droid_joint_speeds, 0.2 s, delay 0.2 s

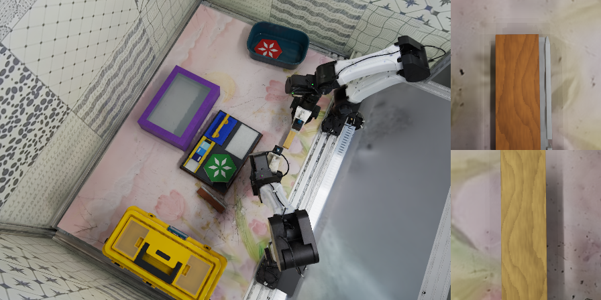R joints 25 58 27 -46 -22 -63, 128 -171 50, 0 42 -91, 100 0 1, 23. L joints -52 88 34 -13 15 35, 148 41 15, 0 -48 -88, -100 -2 1, 40. Camera 158 376 1189, 14 -28 -95, -89 -45 0

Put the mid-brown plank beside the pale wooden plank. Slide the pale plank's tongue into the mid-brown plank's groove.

[0.00, 0.00, 0.00, 0.00, 0.00, 0.00, 1.00, 0.01, 0.00, 0.00, 0.00, 0.00, 0.01, 0.55]
